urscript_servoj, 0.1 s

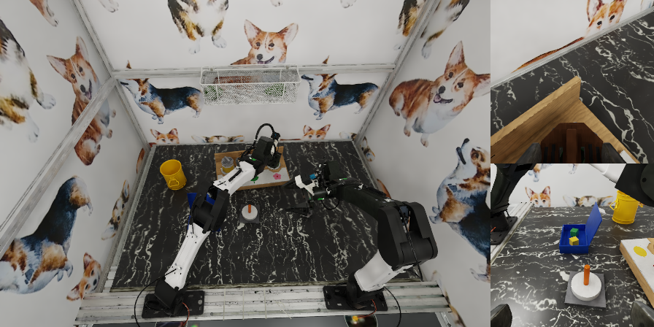R joints 12 94 58 -25 -76 -62, 300 -95 172, -3 98 -22, 100 3 0, 90. L joints -36 144 125 -12 0 -1, 571 -87 111, 70 -47 -53, -56 -83 0, 49. Camera -119 58 878, 64 -1 -77, -3 -100 -1
servoj([0.2050, 1.6446, 1.0058, -0.4407, -1.3231, -1.0785]) # right
rq_move(1) # right
servoj([-0.6310, 2.5128, 2.1800, -0.2163, 0.0014, -0.0125]) # left
rq_move(117) # left

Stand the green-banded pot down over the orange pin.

servoj([-0.6333, 2.5164, 2.1817, -0.1908, -0.0188, -0.0174]) # left
rq_move(115) # left
